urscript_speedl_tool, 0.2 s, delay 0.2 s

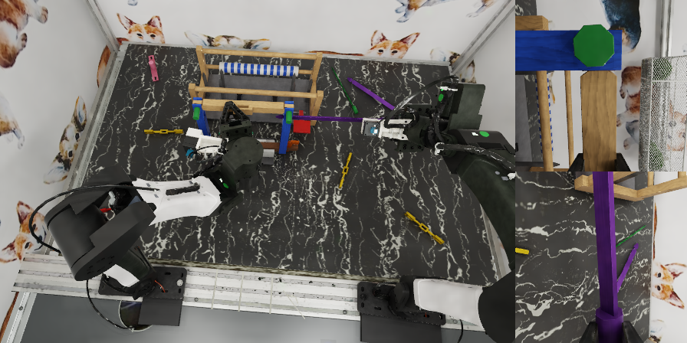R 314 617 398, -24 71 66, 3 -67 74, 16. L -60 589 413, -23 3 97, 0 -100 3, 20. Camera 801, 1 92 40, 100 -1 0

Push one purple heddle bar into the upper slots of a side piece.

speedl(in_tool([0.022, -0.002, 0.009, 0.00, 0.00, 0.00]), a=5) # right
rq_move(255) # right
speedl(in_tool([0.000, 0.000, 0.000, 0.00, 0.00, 0.00]), a=5) # left
rq_move(255) # left
